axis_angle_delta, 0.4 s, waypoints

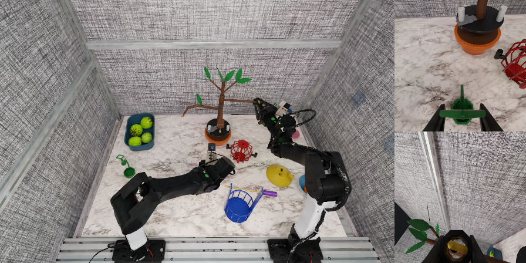R 543 -207 296, 90 38 22, 26 -5 -96, 31. L 330 16 130, 82 -2 -57, -3 -100 -1, 40. Camera -123 70 887, 64 0 -77, 0 -100 -1

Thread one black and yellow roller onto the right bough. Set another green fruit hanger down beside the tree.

right position: 0.1 1.5 -0.1; rotation: 0.42 0.68 0.60 0.4; gripper: 0.0
left position: 0.0 0.0 0.0; gripper: 4.0
